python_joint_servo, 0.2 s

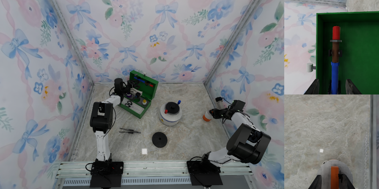R joints -35 90 57 -26 -26 -37, 350 -454 118, 63 10 -77, 17 -99 0, 32. L joints -8 122 83 27 48 95, 550 106 208, 55 -83 -13, -13 7 -99, 42. Camera -94 95 902, 61 -2 -79, -1 -100 1
right.servo_j([-0.607, 1.570, 0.987, -0.447, -0.461, -0.639])
right.gripper.move(0.032)
left.servo_j([-0.137, 2.134, 1.449, 0.480, 0.839, 1.662])
left.gripper.move(0.042)

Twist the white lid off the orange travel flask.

right.servo_j([-0.608, 1.601, 0.991, -0.440, -0.441, -0.632])
